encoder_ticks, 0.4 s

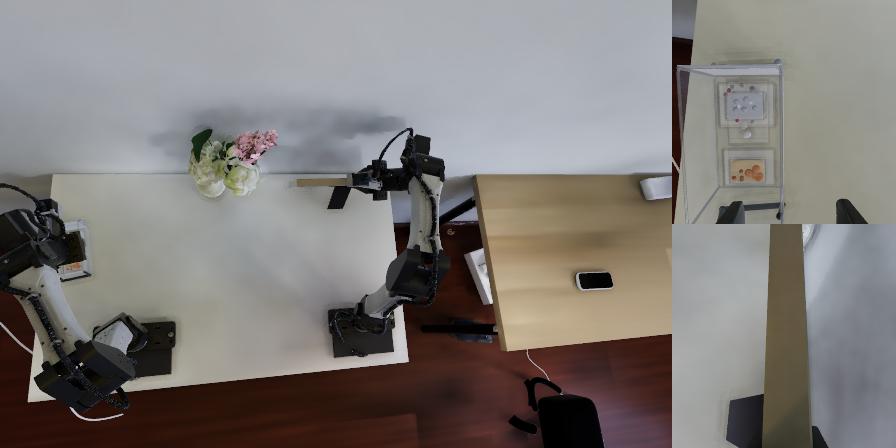R joints -13 102 94 -79 -50 -112, 355 -261 221, 20 74 -65, 95 2 32, 19. L joints 33 68 54 -57 9 23, 226 427 141, 36 6 -93, 16 -99 0, 46. Camera 4 -6 1158, 24 -21 -95, -8 -98 19
1895,3213,3114,1149,1481,776,19,2427,2823,2666,1402,2147,2306,46

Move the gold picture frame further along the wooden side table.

1895,3202,3105,1160,1472,776,0,2427,2823,2666,1402,2147,2306,45
